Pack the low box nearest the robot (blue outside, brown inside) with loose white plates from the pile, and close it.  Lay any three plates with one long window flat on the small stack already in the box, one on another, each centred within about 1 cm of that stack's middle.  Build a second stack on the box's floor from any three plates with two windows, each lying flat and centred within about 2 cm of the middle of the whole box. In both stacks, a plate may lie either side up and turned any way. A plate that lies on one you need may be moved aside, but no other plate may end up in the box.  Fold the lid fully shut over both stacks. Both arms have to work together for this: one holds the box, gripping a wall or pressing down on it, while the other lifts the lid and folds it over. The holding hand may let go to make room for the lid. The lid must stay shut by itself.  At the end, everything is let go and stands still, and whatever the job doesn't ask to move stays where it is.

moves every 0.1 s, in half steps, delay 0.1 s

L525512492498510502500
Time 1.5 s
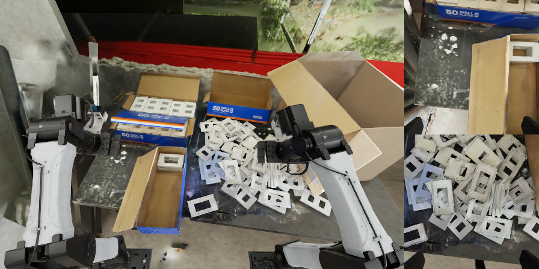C550 R565637344502586551600497500094 L424637346506588547600497493095

L551526486494520505500
L572534478494530505490
L576528477499532506490
L569522480501528506493
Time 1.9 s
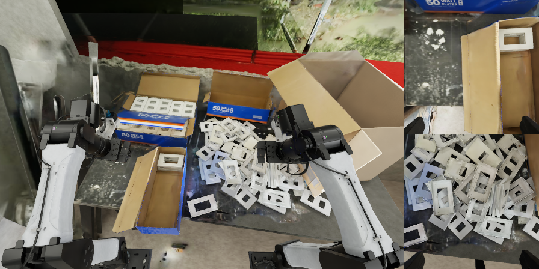C550 R565637344502586551600497500094 L434643343511591539598497479087

L569522482501528506492
L569524484501528506492
L567526482501528506495
L567526482501526506492
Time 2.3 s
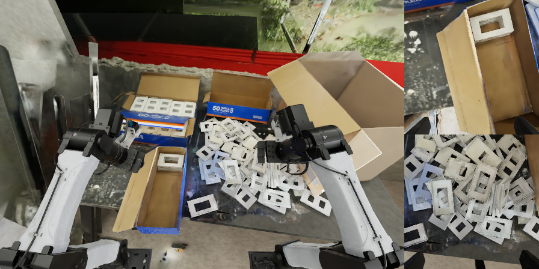C550 R565637344502586551600497500094 L446649339515593533592499461081

L569526484501526506492
L567524484500526504495
L567526484500526504492
L569530486498526504492
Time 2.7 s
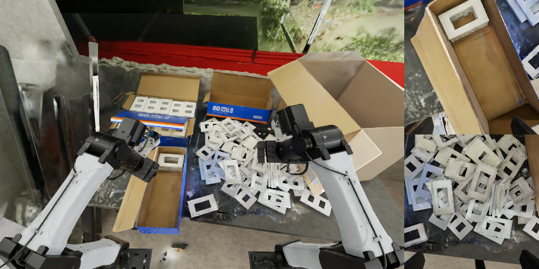C550 R565637344502586551600497500094 L458654335518594528584500446072

L569532486496526504495
L571534488496526504492
L573538488494526505492
L573536486496526504495
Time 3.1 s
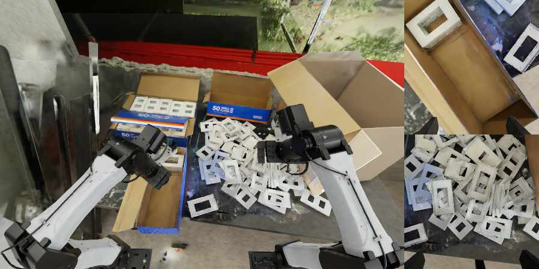C550 R565637344502586551600497500094 L469660332519596521573501432063

L573536486496526504492
L575536485496528504492
L573536486494528505494
L575538485494528505491
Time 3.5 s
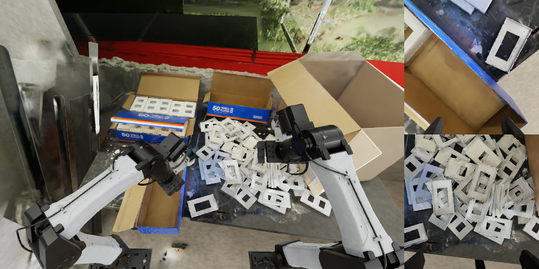C550 R565637344502586551600497500094 L481666329519597514561500421056

L577536483494530505492
L577532483496532502495
L577534485496534502492
L579534487496536500492
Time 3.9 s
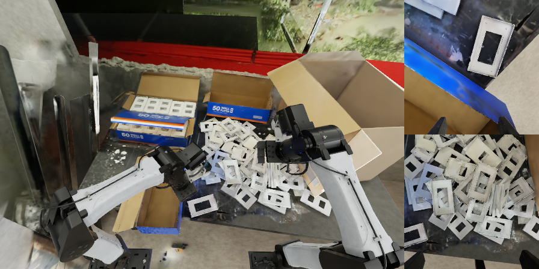C550 R565637344502586551600497500094 L491674325515599507548499412047

L573530490496534498495
L565540490496528496500
L557544491497522494500
L551546492497516494500
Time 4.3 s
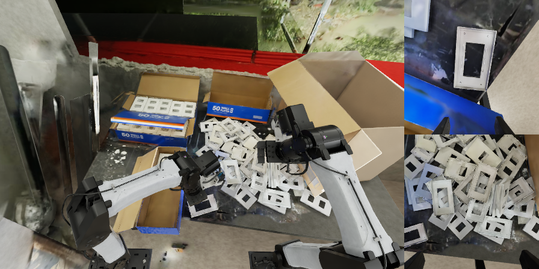C550 R565637344502586551600497500094 L500681324514599503535498406044

L539546489498514496500
L529544491496510498500
L521538492498508498500
L518534494498506498500
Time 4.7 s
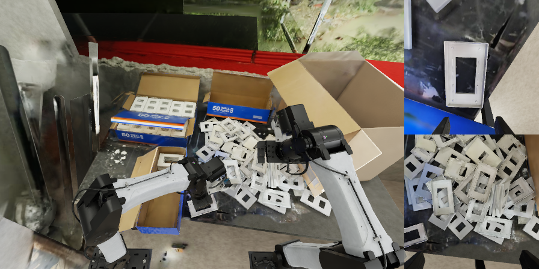C550 R565637344502586551600497500094 L504688324515599502531497405044

L513530493498506498500
L511526493496506498500
L509524493496506498500
L509524493496506498500
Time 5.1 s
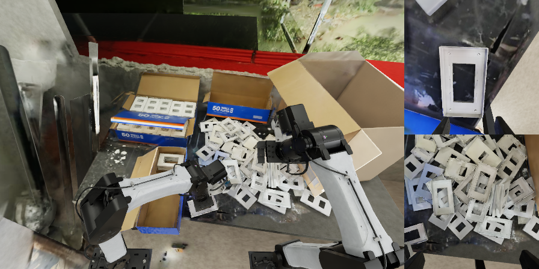C550 R565637344502586551600497500094 L505691323515599502530497405044

L509524491496506500500
L507522491496504500500
L507516491
L503510492
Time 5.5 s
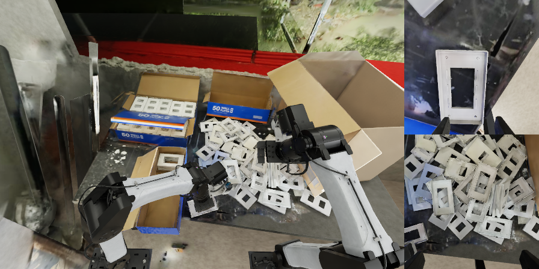C550 R565637344502586551600497500094 L506694323515599502529497404044

L503508492
L503508492
L501508490
L501508490
L501508490
L501508490
L501508490
L501508492
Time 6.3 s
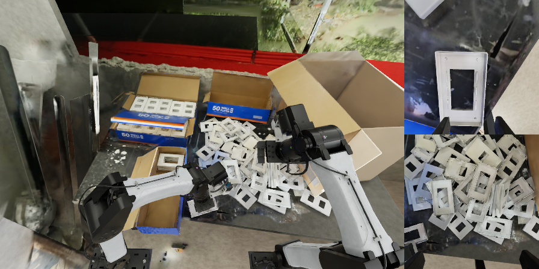C550 R565637344502586551600497500094 L506694323516599501529497404044

L499506494
L500502496
hold
hold
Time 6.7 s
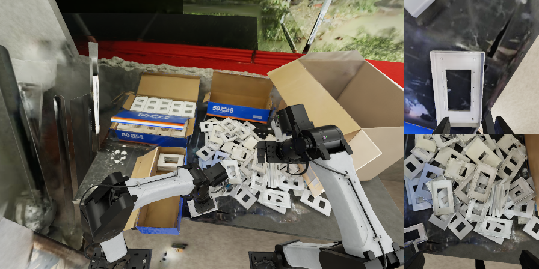C550 R565637344502586551600497500094 L506695323515599500529496404044

L512528495
L521556492498500496500
L523560492
L518552498
L519536508503496492500
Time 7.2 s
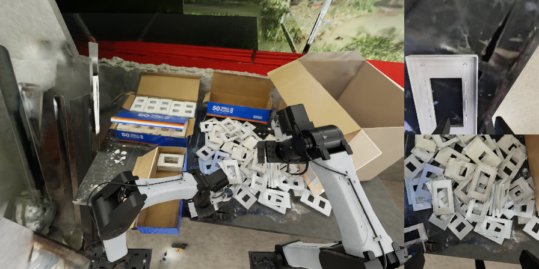C550 R565637344502586551600497500094 L507704320514599498527494404044

L517528509503496492500
L513528507502496496500
L510516505502496496460
L508506505502496496460
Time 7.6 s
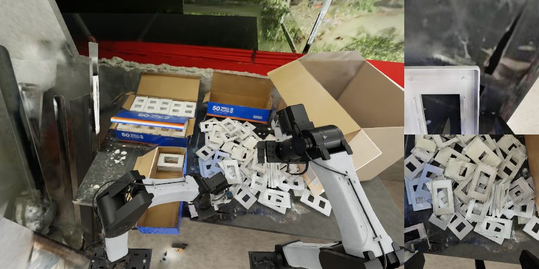C550 R565637344502586551600497500094 L509708321516599499527494404022

L506500503500498498479
L504498504500498498486
L504498504500498498486
L504498504500498498486
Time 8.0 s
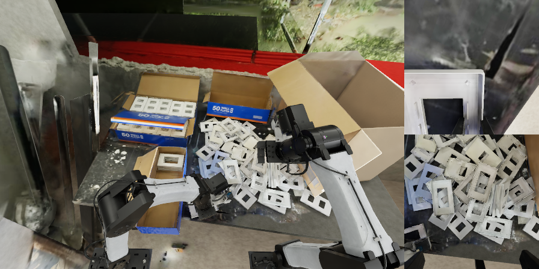C550 R565637344502586551600497500094 L509709321516599499527494404016

L506468503502498496490
L508438505503498494490
L509416507503498494490
L505392516505498492490
L496380518505500492490
L485396515
